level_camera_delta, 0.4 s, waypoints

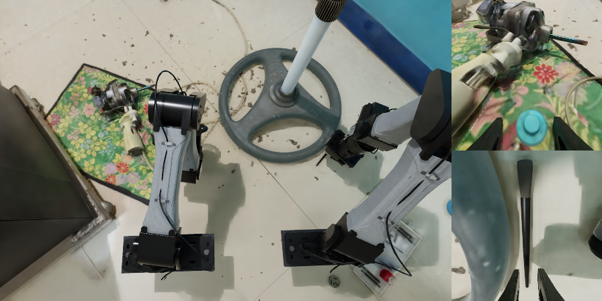R 350 826 217, -9 99 8, 74 12 -67, 20. L -199 838 297, -66 42 62, 69 0 73, 56. Camera 859, 2 96 26, 100 -2 0

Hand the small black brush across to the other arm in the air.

R498515501499499500499 L500500500500500500501
